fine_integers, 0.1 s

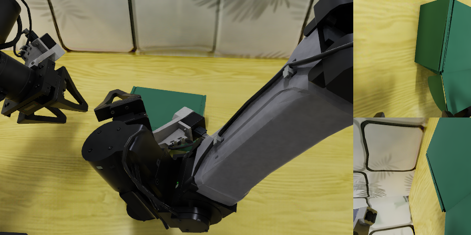R 203 84 115, 91 34 -23, -18 -17 -97, 90. L 221 182 107, 19 -56 -81, -1 -82 57, 52. Camera -148 -21 514, 67 3 -75, 5 -100 0
20317,8432,11458,-16098,10135,-9184,8980,22125,18226,10685,25275,688,2488,5203

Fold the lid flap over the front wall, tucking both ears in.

20190,8424,11009,-16224,10068,-9281,8960,22118,18218,10685,25270,688,2482,5264
